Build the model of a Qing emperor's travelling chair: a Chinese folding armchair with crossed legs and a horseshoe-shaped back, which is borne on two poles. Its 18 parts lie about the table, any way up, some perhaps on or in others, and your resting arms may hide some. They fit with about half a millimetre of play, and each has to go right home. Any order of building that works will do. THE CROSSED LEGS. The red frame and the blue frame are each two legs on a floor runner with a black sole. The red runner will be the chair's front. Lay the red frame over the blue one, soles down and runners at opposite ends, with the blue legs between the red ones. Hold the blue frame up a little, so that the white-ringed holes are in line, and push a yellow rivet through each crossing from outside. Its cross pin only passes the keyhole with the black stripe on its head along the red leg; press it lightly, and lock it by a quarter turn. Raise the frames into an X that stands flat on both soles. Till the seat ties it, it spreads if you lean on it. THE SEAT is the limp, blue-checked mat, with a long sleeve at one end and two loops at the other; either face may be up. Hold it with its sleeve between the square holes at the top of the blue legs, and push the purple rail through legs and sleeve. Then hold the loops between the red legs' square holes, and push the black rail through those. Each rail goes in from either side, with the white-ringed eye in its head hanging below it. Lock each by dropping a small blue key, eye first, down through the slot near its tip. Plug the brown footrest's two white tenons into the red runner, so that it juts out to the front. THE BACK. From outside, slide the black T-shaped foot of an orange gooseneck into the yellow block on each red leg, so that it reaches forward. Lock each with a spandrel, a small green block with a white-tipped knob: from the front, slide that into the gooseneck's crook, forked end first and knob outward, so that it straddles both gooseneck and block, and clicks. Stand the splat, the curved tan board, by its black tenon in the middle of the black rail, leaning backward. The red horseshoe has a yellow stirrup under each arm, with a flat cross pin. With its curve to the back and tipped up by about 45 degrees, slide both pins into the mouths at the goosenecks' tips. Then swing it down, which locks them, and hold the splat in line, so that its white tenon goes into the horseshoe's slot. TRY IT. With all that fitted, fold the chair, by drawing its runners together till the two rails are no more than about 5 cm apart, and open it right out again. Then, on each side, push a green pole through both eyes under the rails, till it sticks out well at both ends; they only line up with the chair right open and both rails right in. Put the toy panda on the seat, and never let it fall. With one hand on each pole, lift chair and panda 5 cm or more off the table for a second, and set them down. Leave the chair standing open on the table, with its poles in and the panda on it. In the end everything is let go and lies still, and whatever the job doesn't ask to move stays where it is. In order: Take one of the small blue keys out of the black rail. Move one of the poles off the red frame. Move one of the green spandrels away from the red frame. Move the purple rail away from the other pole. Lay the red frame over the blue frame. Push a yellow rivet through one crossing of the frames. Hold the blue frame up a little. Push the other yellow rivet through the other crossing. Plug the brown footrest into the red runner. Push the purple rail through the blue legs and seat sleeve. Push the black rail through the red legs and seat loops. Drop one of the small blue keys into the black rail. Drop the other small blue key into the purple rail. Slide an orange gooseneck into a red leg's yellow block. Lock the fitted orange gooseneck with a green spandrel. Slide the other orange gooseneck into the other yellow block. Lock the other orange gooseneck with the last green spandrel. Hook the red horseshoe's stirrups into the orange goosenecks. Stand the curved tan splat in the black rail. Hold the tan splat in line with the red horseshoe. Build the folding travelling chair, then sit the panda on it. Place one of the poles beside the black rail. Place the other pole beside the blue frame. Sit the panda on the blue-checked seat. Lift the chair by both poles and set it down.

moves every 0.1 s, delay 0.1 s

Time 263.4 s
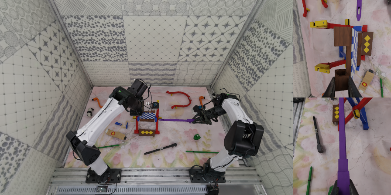C551 R574676346429570498503506600016 L493650351525590535496537407021

L499498502
L498499502
L498499502
L499499501
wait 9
R497500500
R495501500
R493501501
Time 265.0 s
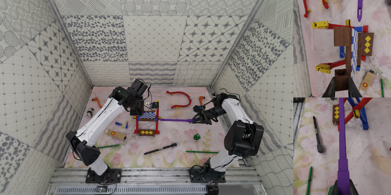C551 R574676346429570497503507600016 L493650351525590536496538408021

R491502502502500500490
R493501502
R495500503
R497497503503500499490
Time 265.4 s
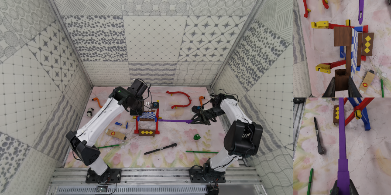C551 R572677345429570496503508600016 L493650351525590536496538408021

R498497503503500499490
R498497502503500499490
R498496502503500499490
R498496502503500499490
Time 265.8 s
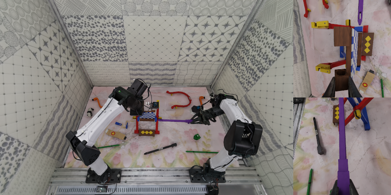C551 R572677346429570496503508600016 L493650351525590536497538408021

R499497501
R500498501
hold
hold
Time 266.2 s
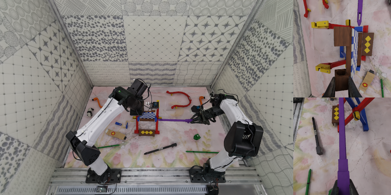C551 R572676346429571498503506600016 L493650351525590536497538408021

hold
R499500500
R498500500
R496500500
R496500500
R496500500
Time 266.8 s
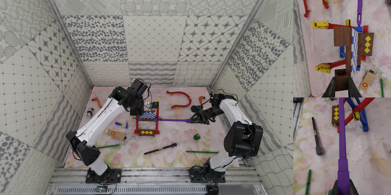C551 R571676346429571498503506600016 L493650351525590536497538408021

R496501500
R494501500
R493501499
R495501499
